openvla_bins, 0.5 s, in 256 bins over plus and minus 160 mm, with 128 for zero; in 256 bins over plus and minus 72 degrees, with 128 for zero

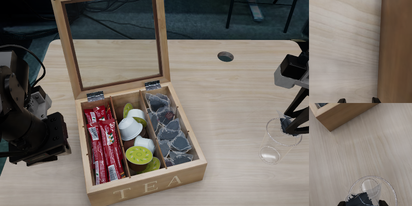R 256 33 522, -55 48 69, 26 -69 68, 35. L -192 99 571, 20 46 86, 93 -36 -3, 28. Camera 552, 1 -66 -75

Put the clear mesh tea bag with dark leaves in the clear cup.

128 128 128 128 128 128 91 127 129 129 128 128 128 75
